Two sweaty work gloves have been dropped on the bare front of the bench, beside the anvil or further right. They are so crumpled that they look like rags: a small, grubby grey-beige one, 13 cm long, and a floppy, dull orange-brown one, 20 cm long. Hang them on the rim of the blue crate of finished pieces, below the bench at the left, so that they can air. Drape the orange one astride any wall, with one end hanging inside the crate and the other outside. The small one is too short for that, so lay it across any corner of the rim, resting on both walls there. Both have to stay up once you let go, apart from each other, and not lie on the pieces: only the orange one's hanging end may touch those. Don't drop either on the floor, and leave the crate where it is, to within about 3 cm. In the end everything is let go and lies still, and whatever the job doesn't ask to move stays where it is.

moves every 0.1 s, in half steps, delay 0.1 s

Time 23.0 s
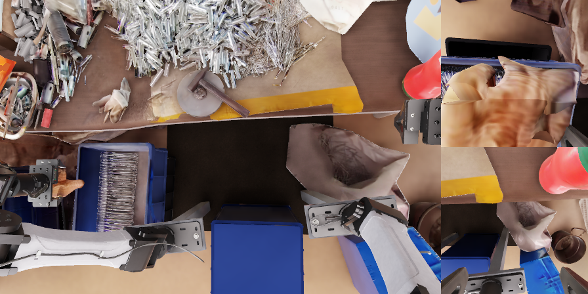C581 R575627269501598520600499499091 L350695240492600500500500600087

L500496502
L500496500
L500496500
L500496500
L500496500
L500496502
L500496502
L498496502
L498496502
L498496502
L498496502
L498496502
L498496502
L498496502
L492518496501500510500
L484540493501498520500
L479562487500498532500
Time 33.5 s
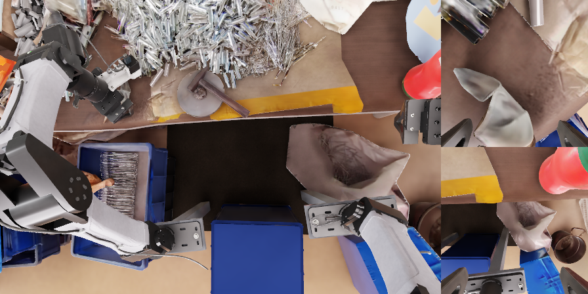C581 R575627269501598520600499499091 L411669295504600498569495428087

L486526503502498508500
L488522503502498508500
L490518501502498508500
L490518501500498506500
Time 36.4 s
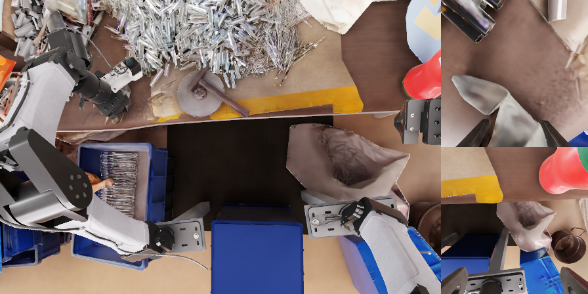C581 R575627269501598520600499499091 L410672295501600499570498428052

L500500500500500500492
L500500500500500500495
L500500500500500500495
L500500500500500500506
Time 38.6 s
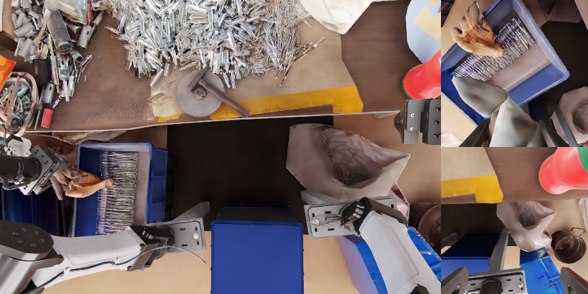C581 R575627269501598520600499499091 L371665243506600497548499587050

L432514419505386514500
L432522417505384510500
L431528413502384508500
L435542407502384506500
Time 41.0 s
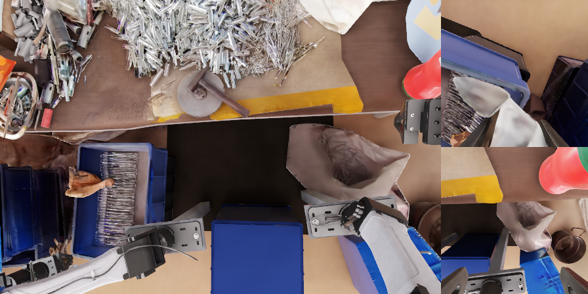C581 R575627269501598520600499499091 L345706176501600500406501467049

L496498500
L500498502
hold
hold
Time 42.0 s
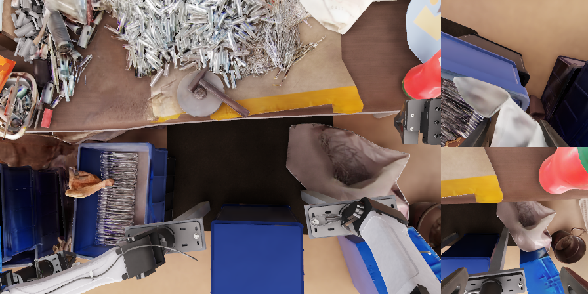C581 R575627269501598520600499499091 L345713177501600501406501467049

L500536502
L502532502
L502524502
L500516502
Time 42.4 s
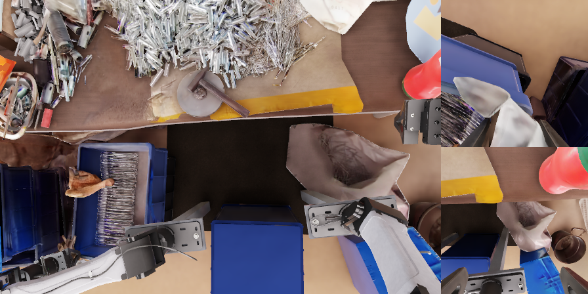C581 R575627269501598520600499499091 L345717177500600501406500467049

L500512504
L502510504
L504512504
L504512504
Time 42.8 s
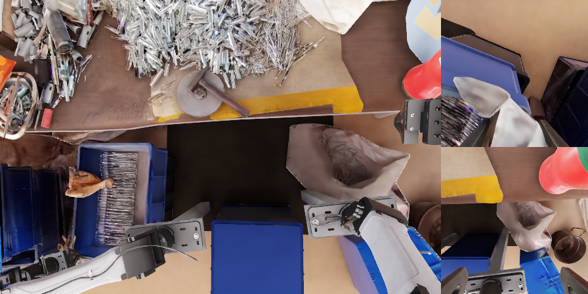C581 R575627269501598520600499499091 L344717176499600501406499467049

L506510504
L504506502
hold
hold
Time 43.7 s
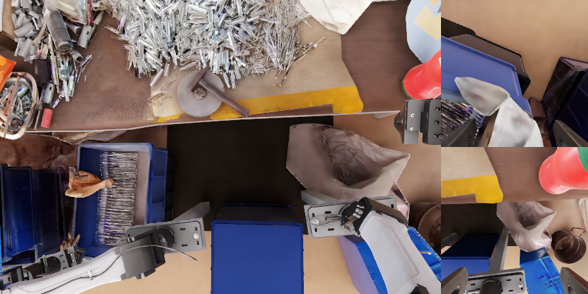C581 R575627269501598520600499499091 L345718177499600501406500466080

L504500500
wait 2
L504500500
L506500500
L508502500
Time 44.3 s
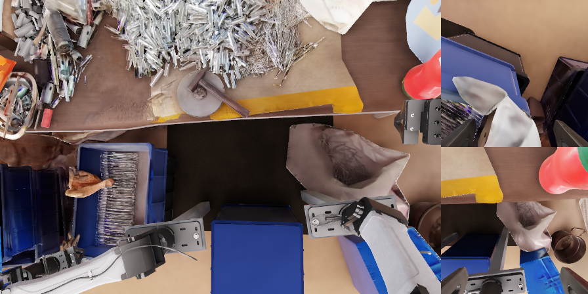C581 R575627269501598520600499499091 L344718176499600501406499466080

L508488502
L506474502
L504450500
L500428498
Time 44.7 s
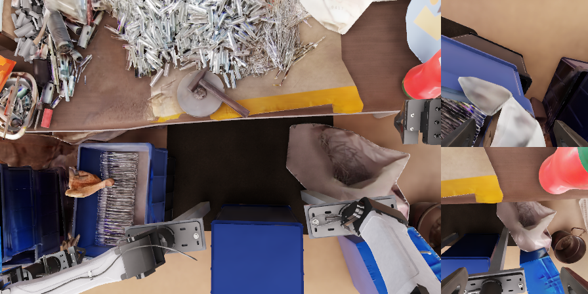C581 R575627269501598520600499499091 L346718177502600501406503466080

L492398496
L484372495496500508500
L486360495496500508500
L492362496498500506500
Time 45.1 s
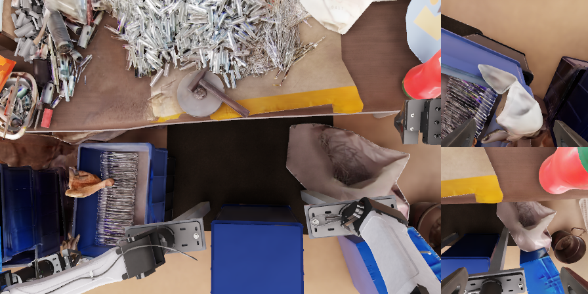C581 R575627269501598520600499499091 L345706177501600501406502466080

L500400498
L502434500
L502458500
L500466500
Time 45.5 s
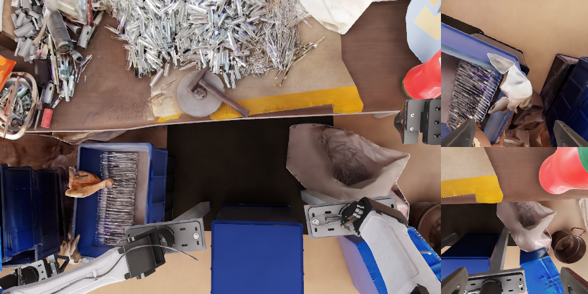C581 R575627269501598520600499499091 L346698177503600501406503466080

L494466498
L492466498498502506500
L492468498498502506500
L492476498
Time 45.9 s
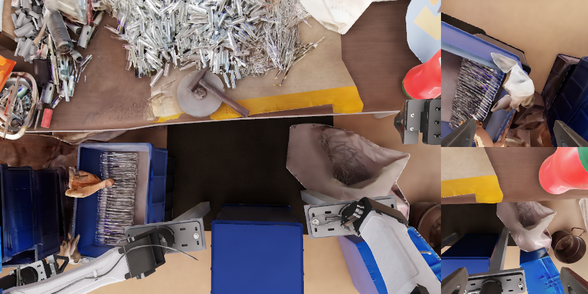C581 R575627269501598520600499499091 L345694176501600501406501466080

L498490500
hold
L504504500
L504504500
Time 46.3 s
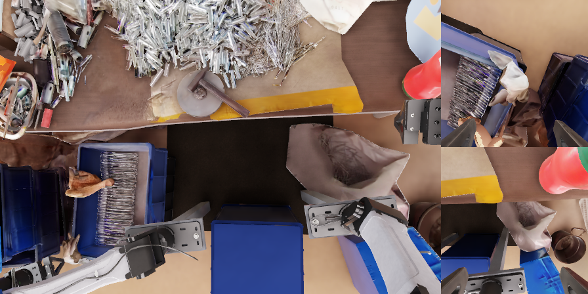C581 R575627269501598520600499499091 L344693176500600501406500466080

L502504500
L502504502
L502504502
L502504502
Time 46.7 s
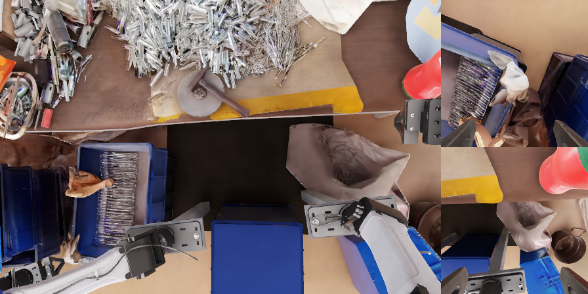C581 R575627269501598520600499499091 L344693176500600501406500467080

L502504500
L502504500
L502504500
L502504502
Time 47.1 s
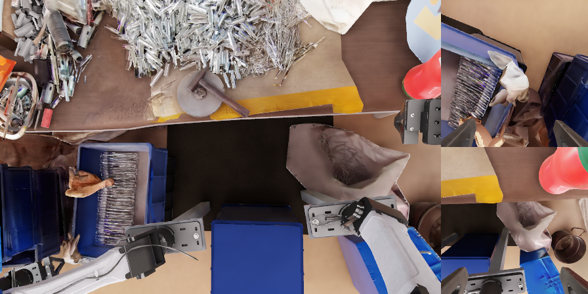C581 R575627269501598520600499499091 L344693176500600501406500467080

L502504502
L502504502
L502504500
hold
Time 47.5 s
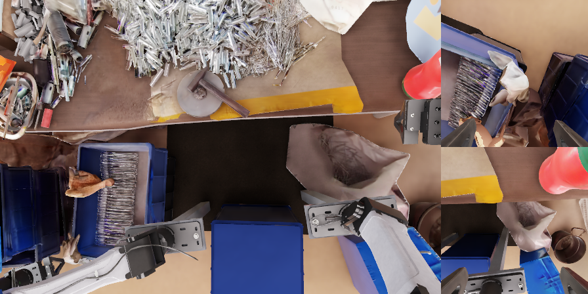C581 R575627269501598520600499499091 L344693176500600501406500467080

hold
hold
hold
hold
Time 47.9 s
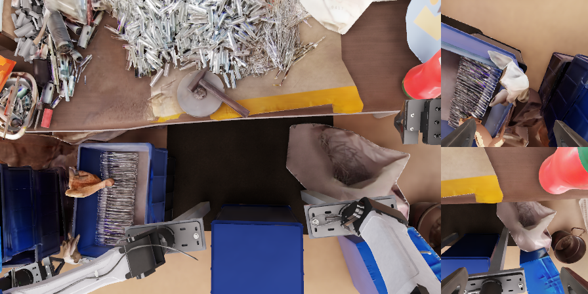C581 R575627269501598520600499499091 L344693176500600501406500467080

done
